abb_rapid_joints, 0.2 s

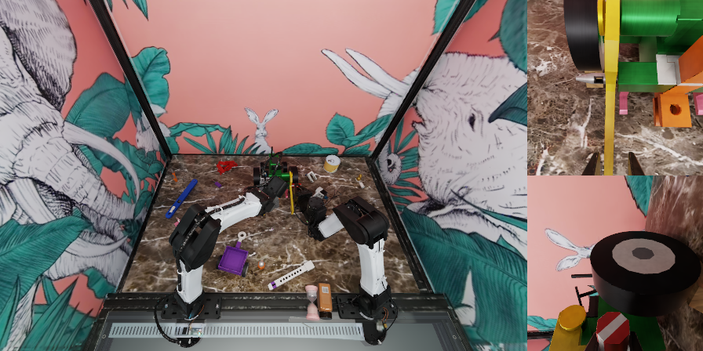R joints 29 123 44 74 12 92, 465 -95 90, 96 27 -8, -8 0 -100, 18. L joints -42 108 79 -29 -28 -38, 393 52 106, 64 3 -76, 5 -100 1, 19. Camera -118 71 880, 63 -2 -77, 0 -100 2
T_ROB_R: MoveAbsJ [28.5,122.7,44.3,74.3,12.4,91.6], vmax, fine, tool0;
T_ROB_R: g_MoveTo 17.8;
T_ROB_L: MoveAbsJ [-42.2,108.0,78.8,-29.4,-27.7,-37.6], vmax, fine, tool0;
T_ROB_L: g_MoveTo 18.9;

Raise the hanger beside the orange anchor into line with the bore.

T_ROB_R: g_MoveTo 0.0;
T_ROB_L: MoveAbsJ [-40.5,110.2,79.0,-27.0,-26.7,-36.0], vmax, fine, tool0;
T_ROB_L: g_MoveTo 18.3;
